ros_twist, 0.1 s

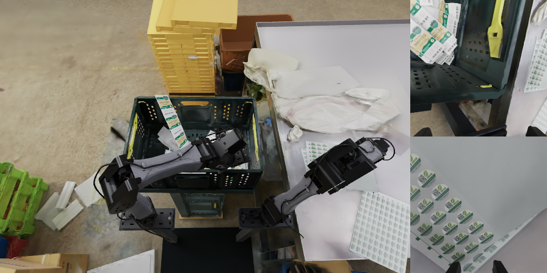R 167 -543 81, 5 -7 -100, -75 -66 1, 29. L 183 -116 201, 26 -47 -84, 17 -84 52, 81. Camera -158 1 1008, 48 0 -88, -1 -100 -1

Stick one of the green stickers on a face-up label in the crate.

right_twist: {linear: {x: 0.003, y: -0.010, z: -0.002}, angular: {x: -0.04, y: -0.01, z: -0.02}}
right_gripper: {position: 0.028}
left_twist: {linear: {x: -0.012, y: -0.131, z: -0.032}, angular: {x: -0.18, y: 0.06, z: -0.03}}
left_gripper: {position: 0.080}
